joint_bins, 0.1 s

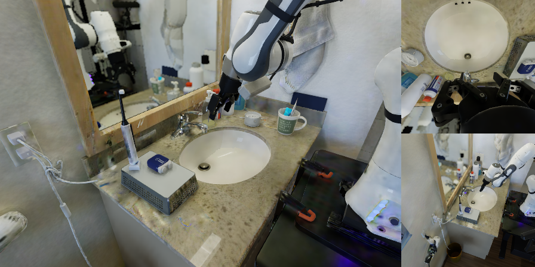R joints 53 3 -52 -151 10 170 -6, 510 -11 173, 32 -1 -95, 4 100 1, 87. Camera 116 584 516, 54 -67 -51, -78 -63 -1

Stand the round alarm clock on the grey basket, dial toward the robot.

124 129 127 130 131 123 121 254
